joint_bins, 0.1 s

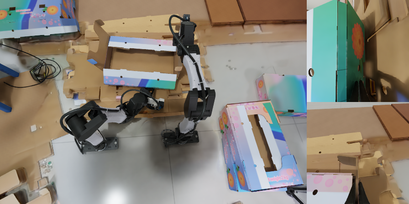R joints -1 96 87 -24 7 3, 502 -256 288, 84 -12 -52, -13 -99 2, 3. L joints -56 91 28 45 -16 77, 272 -87 128, 74 -60 -30, -32 8 -94, 0. Camera -151 -29 1017, 36 -6 -93, -8 -100 3

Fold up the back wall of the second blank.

128 128 128 128 128 128 0 130 129 132 125 130 128 0
